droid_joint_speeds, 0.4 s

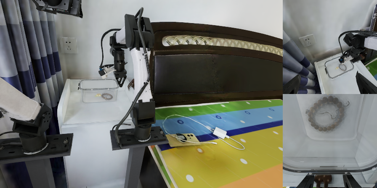R joints 7 115 92 -69 6 -85, 374 -147 88, -1 -10 -100, 100 4 -1, 45. L joints -21 55 86 -57 -1 0, 248 90 422, 85 -31 -43, -34 -94 0, 92. Camera -413 -2 431, 84 -31 -44, -28 -95 14

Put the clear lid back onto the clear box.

[0.00, -0.01, 0.00, 0.02, 0.01, 0.00, 1.00, 0.00, 0.00, 0.00, 0.00, 0.00, 0.00, 0.00]
